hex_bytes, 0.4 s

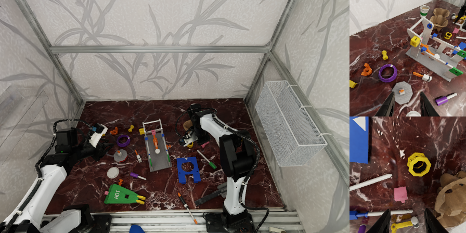R 135 818 507, 11 98 19, -39 -13 91, 48. L -301 702 412, 53 57 63, 77 -3 -63, 35. Camera 892, 0 78 63, 100 0 0

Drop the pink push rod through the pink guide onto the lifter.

81281883A84C7857427A67D278B7488568647F1A05
